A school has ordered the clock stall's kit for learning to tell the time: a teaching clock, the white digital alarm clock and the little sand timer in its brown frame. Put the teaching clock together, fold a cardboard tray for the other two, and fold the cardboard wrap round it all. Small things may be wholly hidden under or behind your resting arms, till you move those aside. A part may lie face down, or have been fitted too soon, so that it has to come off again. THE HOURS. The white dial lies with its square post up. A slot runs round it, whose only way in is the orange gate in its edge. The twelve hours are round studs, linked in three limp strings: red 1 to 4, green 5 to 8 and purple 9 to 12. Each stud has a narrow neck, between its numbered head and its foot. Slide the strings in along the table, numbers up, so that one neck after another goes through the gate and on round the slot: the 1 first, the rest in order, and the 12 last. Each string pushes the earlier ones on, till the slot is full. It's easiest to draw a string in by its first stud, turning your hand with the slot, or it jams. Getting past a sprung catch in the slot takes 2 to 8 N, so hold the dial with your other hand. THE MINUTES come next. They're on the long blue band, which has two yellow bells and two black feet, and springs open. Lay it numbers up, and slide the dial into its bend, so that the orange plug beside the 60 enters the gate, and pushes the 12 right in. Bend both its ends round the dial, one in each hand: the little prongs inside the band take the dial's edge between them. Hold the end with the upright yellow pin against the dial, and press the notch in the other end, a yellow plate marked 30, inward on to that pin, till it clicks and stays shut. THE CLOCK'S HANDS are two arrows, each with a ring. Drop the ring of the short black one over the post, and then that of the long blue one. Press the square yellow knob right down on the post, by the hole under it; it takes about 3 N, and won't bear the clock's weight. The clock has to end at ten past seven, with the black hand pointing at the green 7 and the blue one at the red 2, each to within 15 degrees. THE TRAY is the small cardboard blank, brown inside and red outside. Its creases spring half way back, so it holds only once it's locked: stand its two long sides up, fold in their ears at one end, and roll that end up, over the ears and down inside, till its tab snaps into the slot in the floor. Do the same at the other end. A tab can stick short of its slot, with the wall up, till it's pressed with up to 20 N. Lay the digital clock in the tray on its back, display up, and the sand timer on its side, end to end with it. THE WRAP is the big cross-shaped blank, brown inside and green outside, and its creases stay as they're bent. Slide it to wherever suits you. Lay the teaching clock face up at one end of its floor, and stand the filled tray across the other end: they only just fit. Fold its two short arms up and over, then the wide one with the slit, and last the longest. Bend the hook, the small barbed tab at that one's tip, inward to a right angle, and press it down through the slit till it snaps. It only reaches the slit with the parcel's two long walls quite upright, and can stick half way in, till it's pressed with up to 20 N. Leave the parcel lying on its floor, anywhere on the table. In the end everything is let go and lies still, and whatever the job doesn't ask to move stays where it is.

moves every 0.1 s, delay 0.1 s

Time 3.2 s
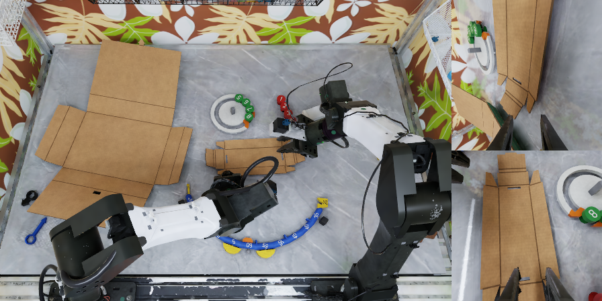C566 R533703343432573504500494600028 L500705321497569573510573432025

R489500488494493506500 L508505496496505506500
R490499488494495506500 L504505496497504505500
R492499488494496505500 L502504497498503504500
R493498488494497505500 L500504498499502503500
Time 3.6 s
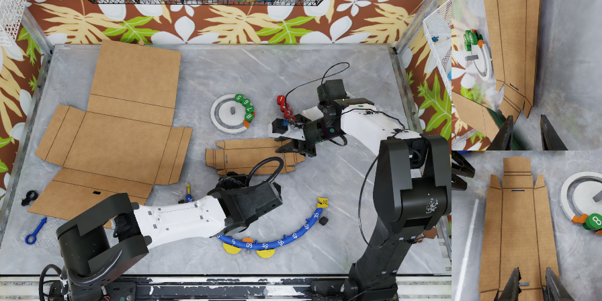C566 R532703343430572502497494600028 L501705320497570572506572430025

R494499489494498504500 L500503498499501503500
R494499490494498504500 L500503498499501503500
R495499491495499503500 L500503498
R496499494496499502500 L500503498
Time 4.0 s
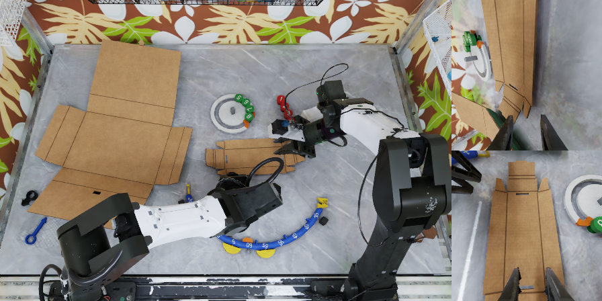C566 R531703341429570499495497600028 L501706320497570571504571430025

R498499496
hold
hold
hold
